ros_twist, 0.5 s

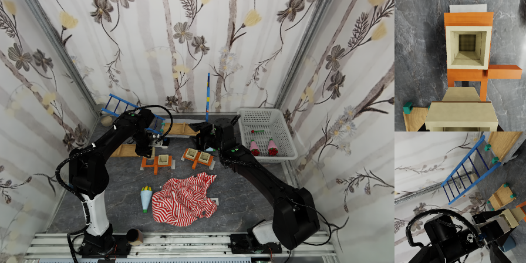R 376 -47 281, 64 71 -30, -40 -3 -91, 51. L 376 167 126, 4 -8 -100, -100 -3 -4, 49. Camera -123 -67 891, 63 0 -77, -1 -100 0

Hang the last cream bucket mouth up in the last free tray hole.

right_twist: {linear: {x: 0.001, y: 0.000, z: 0.001}, angular: {x: 0.00, y: 0.00, z: 0.00}}
right_gripper: {position: 0.052}
left_twist: {linear: {x: 0.001, y: 0.000, z: 0.000}, angular: {x: 0.00, y: 0.00, z: 0.00}}
left_gripper: {position: 0.038}
